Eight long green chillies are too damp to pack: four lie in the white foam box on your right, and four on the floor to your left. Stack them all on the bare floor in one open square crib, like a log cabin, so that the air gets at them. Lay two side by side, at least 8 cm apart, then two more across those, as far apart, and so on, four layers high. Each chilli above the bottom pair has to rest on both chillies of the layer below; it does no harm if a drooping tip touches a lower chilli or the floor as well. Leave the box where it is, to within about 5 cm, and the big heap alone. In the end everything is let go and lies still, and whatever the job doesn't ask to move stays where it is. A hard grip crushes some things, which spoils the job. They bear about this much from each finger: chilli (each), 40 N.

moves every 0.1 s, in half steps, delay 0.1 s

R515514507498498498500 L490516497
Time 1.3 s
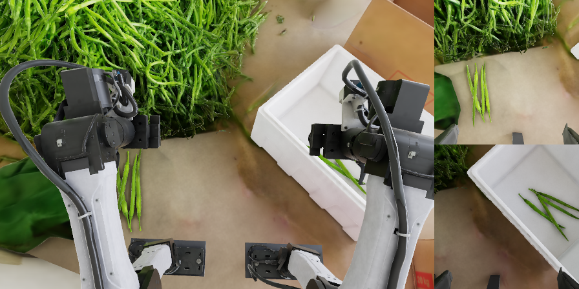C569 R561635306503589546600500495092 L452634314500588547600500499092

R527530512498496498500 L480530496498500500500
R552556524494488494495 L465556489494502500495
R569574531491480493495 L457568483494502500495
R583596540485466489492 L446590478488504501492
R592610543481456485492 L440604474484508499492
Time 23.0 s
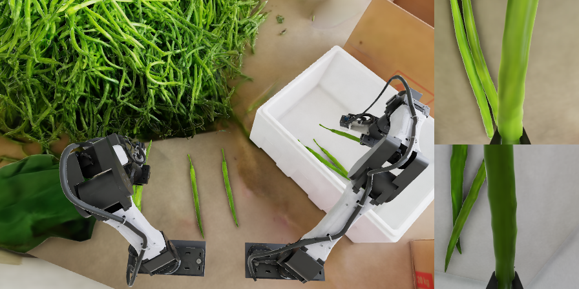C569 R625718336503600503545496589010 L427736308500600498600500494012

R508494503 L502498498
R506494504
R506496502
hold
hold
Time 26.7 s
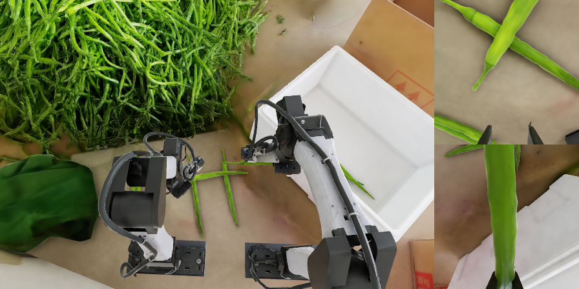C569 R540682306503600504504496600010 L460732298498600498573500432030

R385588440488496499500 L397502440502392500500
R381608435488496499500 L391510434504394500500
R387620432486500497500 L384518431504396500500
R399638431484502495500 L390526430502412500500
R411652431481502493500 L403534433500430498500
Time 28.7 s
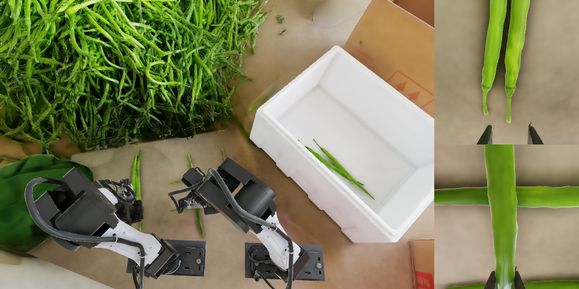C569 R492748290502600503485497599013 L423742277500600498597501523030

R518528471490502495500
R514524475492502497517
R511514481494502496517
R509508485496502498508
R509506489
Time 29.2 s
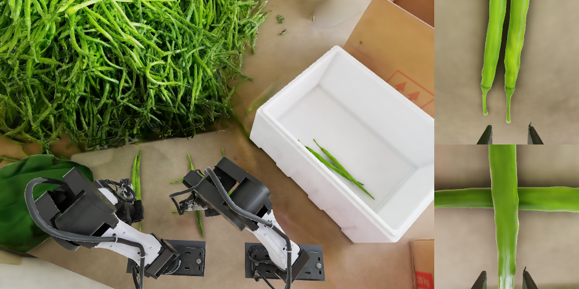C569 R493751288503600500486500599030 L423742277500600498597500523030

R509504491
R506502496
R506480500
R510458501
R525422510502502500500
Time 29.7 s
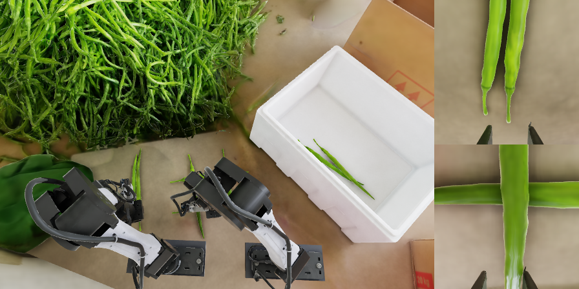C569 R495751286505600498486503599030 L423742277500600498597500523030

R536388523504504504500
R555364540509510509500
R578358548509514509500
R598362547509518507500
R606370546508518505500
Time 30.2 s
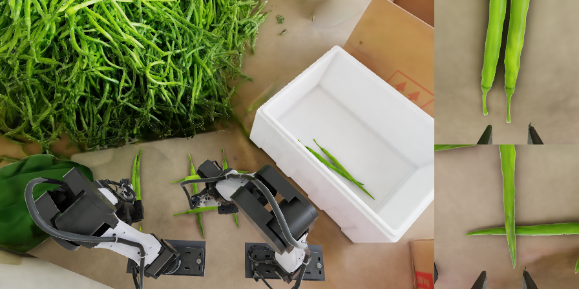C569 R508729287506600495495505600030 L423742277500600498597500523030

R616378543508520505500
R622382545508520503500
R622384553510522503500
R625384563514522505500
R633390562516522503500
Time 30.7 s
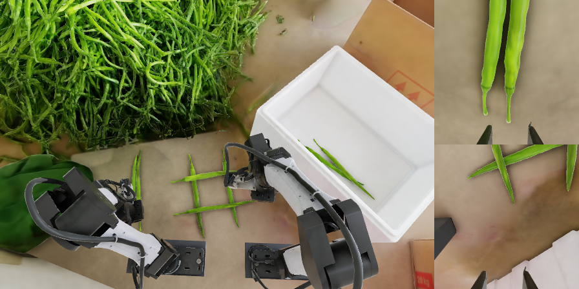C569 R534707292504600491519508598030 L423742277500600498597500523030

R641394558516522501500
R649402555514524499500
R656410552512526497500
R662428548508526495500
R666446542504526496500
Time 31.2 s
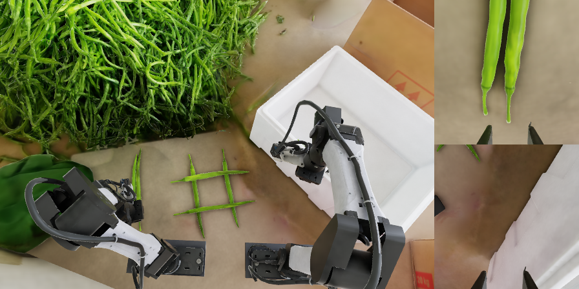C569 R564689302501600495543504590030 L423742277500600498597500523030

R669466539504526494500
R675480537504526494500
R669514531502526494500
R665540528500526494500
R642578521500526494500
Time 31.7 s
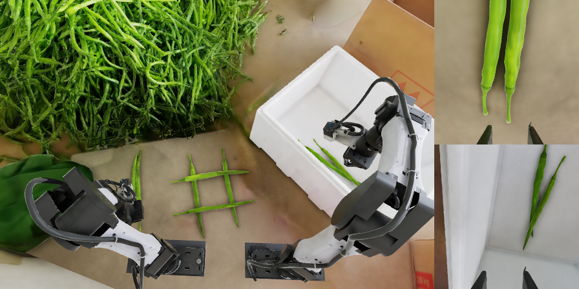C569 R597688310499600495564504577030 L423742277500600498597500523030

R628600520501526492500
R597622511500524494500
R579634506498524494500
R554630498498522494500
R537626489496520496500
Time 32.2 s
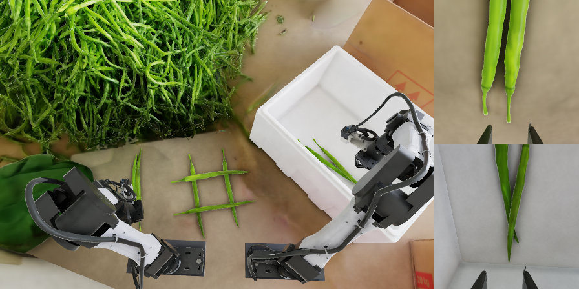C569 R617716315500600497575502567030 L423742277500600498597500523030

R523602480494516498500
R516584477494512498500
R514546479494508498500
R515518481496506498500
R517502483498506496500
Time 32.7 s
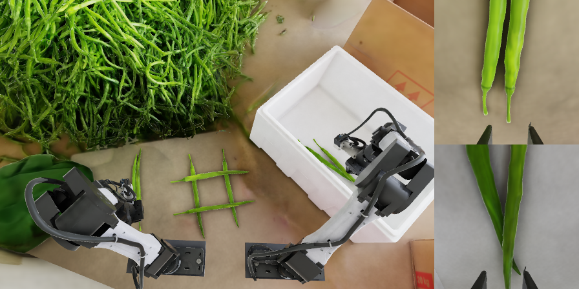C569 R618734316499600496579503562030 L423742277500600498597500523030

R517498485498506496500
R517498483496504496500
R517496485496504496500
R515496487
R512496493
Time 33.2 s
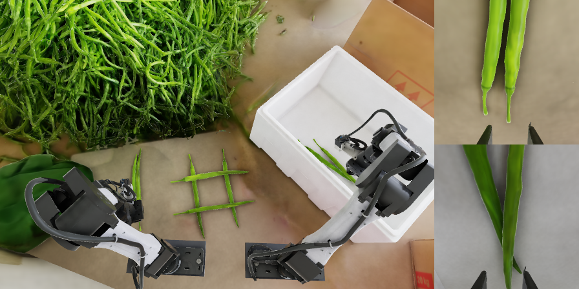C569 R620735314500600496580502560030 L423742277500600498597500523030

R506496498
R504496502
R502496502
R502496504
R502498504
R502496504
R502498504
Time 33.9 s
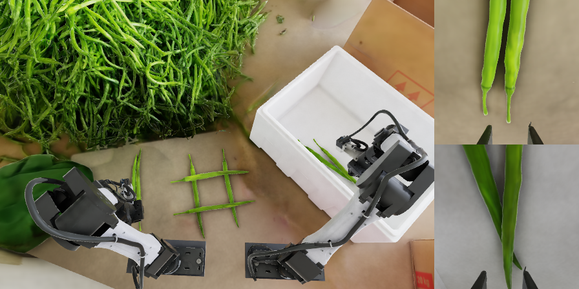C569 R621735313501600495580502560030 L423742277500600498597500523030

R502498504
R502498504
hold
hold
hold
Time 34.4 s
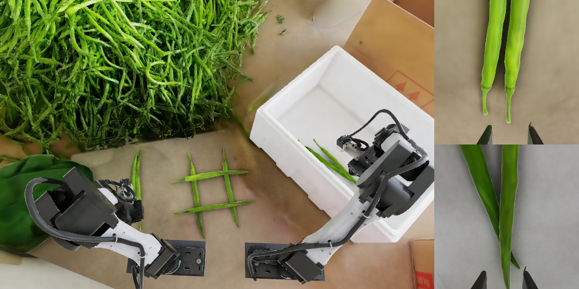C569 R621734314501600495580502560030 L423742277500600498597500523030

hold
R496520498 L500518500500506500500
R492540497502502502500 L498538502500514500500
R490560495 L504550498498514498500
R483572485 L506552496498510496500
R478568480494502506500 L506540498498506498500
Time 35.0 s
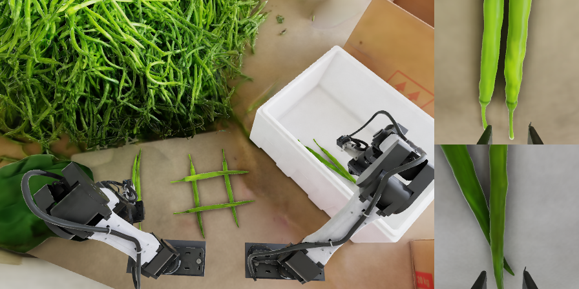C569 R622738315504600497580499560030 L422748277499600499598501519030

R481554481494500506500 L504530498
R485538485 L504520498
R487532489 L504516500
R489524489 L504510520
R487520489 L503504542
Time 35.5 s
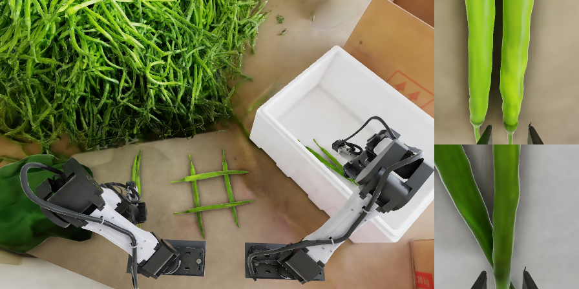C569 R621745314502600496580501560030 L422754277500600498599501517030

R489516489498500502495 L501500568
R489516489498500502495 L504500582498500498500
R487516489498500502492 L501502588
R487516487498500504492 L499502590
R487512489498500504492 L500502582
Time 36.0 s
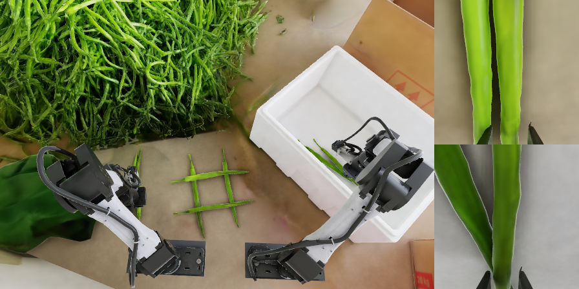C569 R621746314502600496580501560021 L420754293499600499599501513030

R491508493498500502492 L502502574500496500500
R494484494498502502493 L505508544
R494460496500500502495 L509512515
R492416499 L512512497496496496495
R490372501502502500500 L512508493496496496495
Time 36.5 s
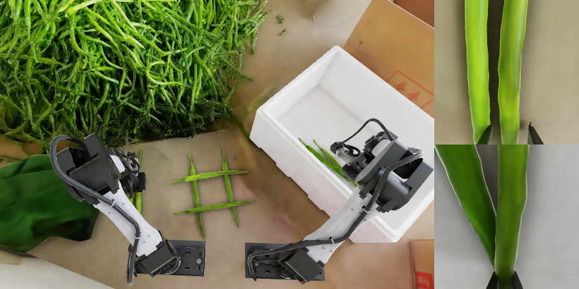C569 R620747313501600495580502559009 L419755305498600500599502514030

R491336513508504495500 L510504497496498498492
R498318528513506489500 L510502497498498498492
R492340529513506489500 L510502497498498498492
R490370527513506489500 L512502497496498498492
R494412531511502491500 L512480497496500498493
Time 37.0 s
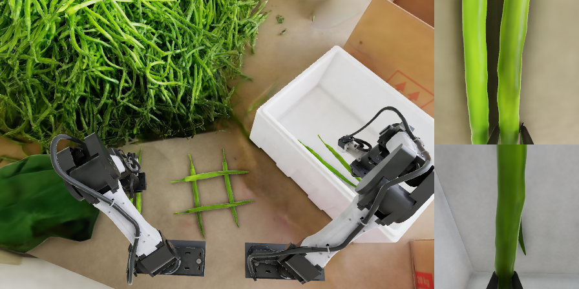C569 R616723308497599490583508556009 L419755304499600499599501515015

R498438530511500491500 L512460497498500498495
R502452530511500491500 L528424498
R504454530511498491500 L540392505506500504500
R504452528511498491500 L569388507508498505500
R504452528511498491500 L589402503508496505500
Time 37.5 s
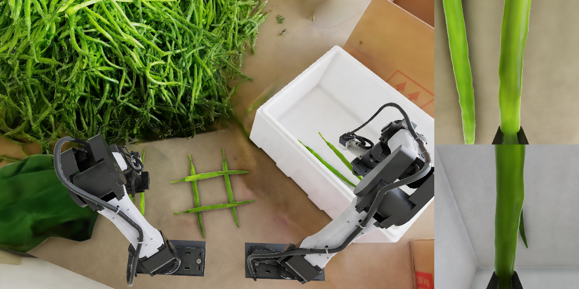C569 R614719309497600491584507554009 L426745303501600495599500514010

R504458526510498493500 L590434493504494502500
R505470518508498495500 L577458488502490502500
R503488510 L541476491502490502500
L519484491502490502500
L504488494504492502500
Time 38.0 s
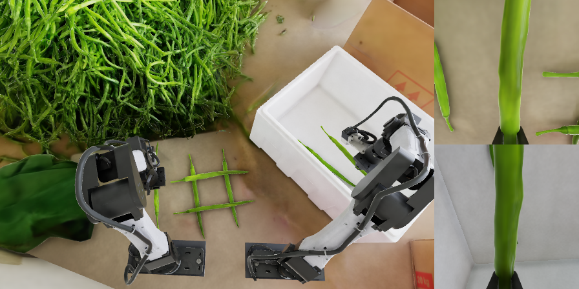C569 R615714312501600495583502556009 L441735303500600497599501514010

L502490494
L502488496
L500488498
L500490500
L500496498
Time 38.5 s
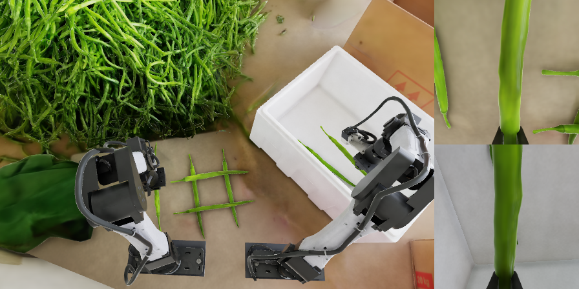C569 R615714312501600495583502556009 L441734302500600498599501517010

hold
hold
hold
hold
R494482498 L520496498
R484464497500502500500 L540494497
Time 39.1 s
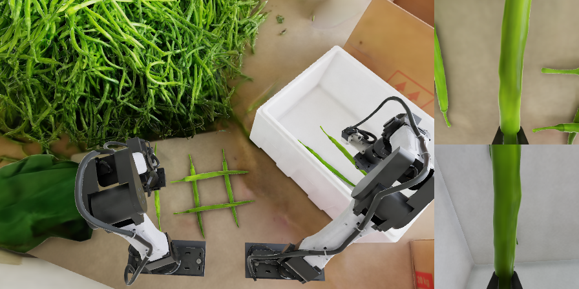C569 R615714312501600495583502556009 L442733302499600498599501517010

R468430498502506500500 L574496494
R456406499504508498500 L598500493500494500500
R432388499504512496500 L614516489500490500500
R413384497506516496500 L616530491500486500500
R391398490504518498500 L599548488498484500500
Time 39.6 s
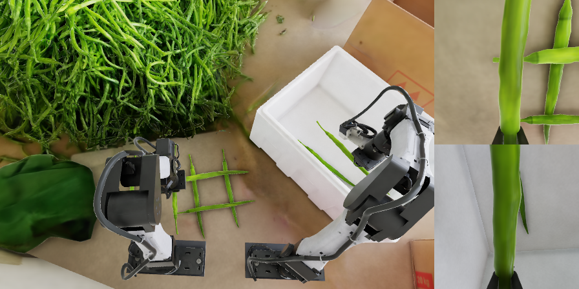C569 R605697311500600495584503555009 L460733301499600499599501511010

R376416483502522500500 L579566482494482500500
R358448473498524504500 L548572474490482501500
R349472467496528504500 L528570476490486501500
R343496464494530504500 L513556481492488501500
R343510464494532504500 L505544484492492501500
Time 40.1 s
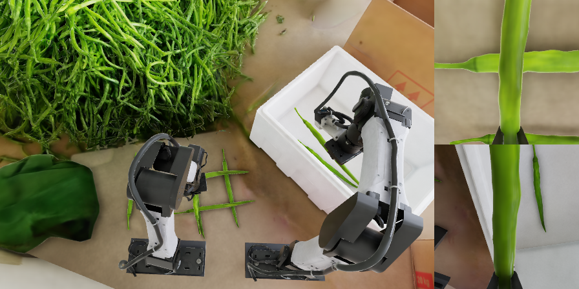C569 R577678309503600500587498550009 L474744300499600501599501516010

R345534464494534504500 L501528488494496500504
R349550461492536505500 L499520490
R357572463492536503500 L501516492496498500519
R363584466494538502500 L501514492496500500517
R375602465494538500500 L497494490494500500508
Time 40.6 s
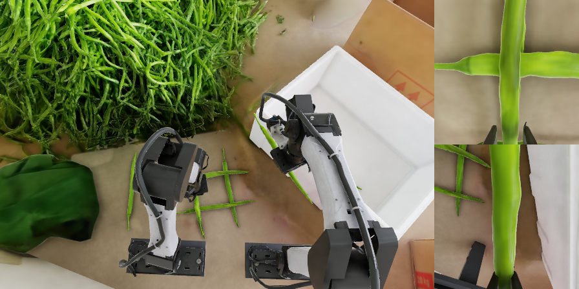C569 R543683305501600500591499542009 L475747300499600500598501518025

R385614465492538501500 L493474490
R401630463490536499500 L470442498
R415650460486534497500 L449414518506502498500
R435664457483532493500 L404418529508506497500
R449668456483528493500 L370434528506514500500
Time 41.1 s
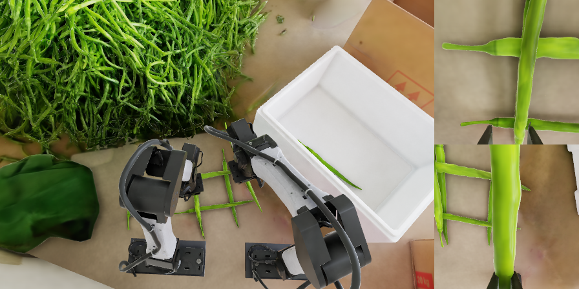C569 R516705303497600505595501530009 L469737298499600497598502521029

R469662458483526491500 L347464524502522500500
R485656457483522491500 L340478536506530500500
R501640460485518491500 L337496540508534501500
R509626461487514491500 L336516532504536500500
R517606463487510489500 L355538517498534500500
